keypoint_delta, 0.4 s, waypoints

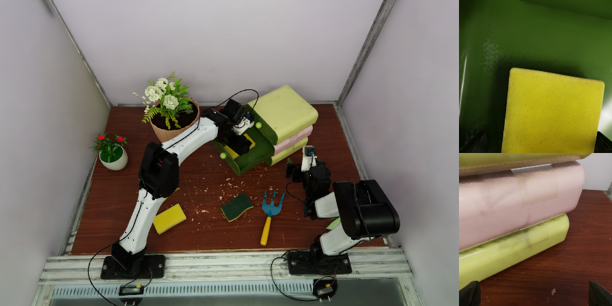R 272 827 519, -2 34 94, 100 -4 3, 89. L 31 821 590, 33 91 26, 69 -5 -73, 82. Camera 920, -1 83 56, 100 1 0

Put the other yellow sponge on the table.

R500500500 L501500502494500512513498491
